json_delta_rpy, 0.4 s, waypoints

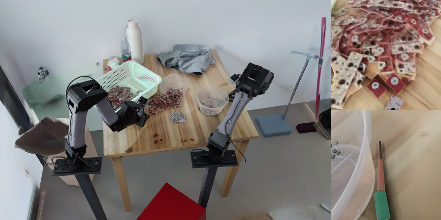R 363 -456 40, 31 74 -60, 79 -55 -26, 31. L 281 -2 22, 65 -56 -51, -65 -76 -1, 30. Camera -654 -44 1064, 68 -4 -73, -6 -100 0

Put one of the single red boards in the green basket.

{"right": {"position": {"x": 0.1, "y": -0.1, "z": 0.1}}, "left": {"position": {"x": 1.5, "y": -3.7, "z": -14.4}, "rotation": {"roll": 0.1, "pitch": 0.4, "yaw": -0.4}, "grip": 0.31}}
